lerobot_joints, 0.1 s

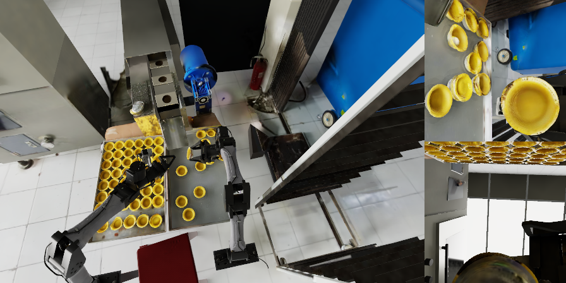R joints -3 128 117 -65 -69 101, 477 -191 205, 14 93 -33, -99 13 -6, 56. L joints -39 114 92 1 12 -68, 446 -79 224, 57 -73 -37, -2 -46 89, 92. Camera 45 -217 1062, 49 -9 -87, -18 -98 0
{"right_j1.pos": -3.2, "right_j2.pos": 128.2, "right_j3.pos": 117.3, "right_j4.pos": -64.6, "right_j5.pos": -69.4, "right_j6.pos": 101.2, "right_grip.pos": 61, "left_j1.pos": -38.9, "left_j2.pos": 114.0, "left_j3.pos": 91.5, "left_j4.pos": 1.2, "left_j5.pos": 11.9, "left_j6.pos": -68.4, "left_grip.pos": 100}

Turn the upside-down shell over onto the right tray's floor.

{"right_j1.pos": -3.2, "right_j2.pos": 128.2, "right_j3.pos": 117.3, "right_j4.pos": -64.6, "right_j5.pos": -69.4, "right_j6.pos": 101.2, "right_grip.pos": 59, "left_j1.pos": -41.4, "left_j2.pos": 116.6, "left_j3.pos": 90.4, "left_j4.pos": 10.6, "left_j5.pos": 13.3, "left_j6.pos": -74.0, "left_grip.pos": 100}
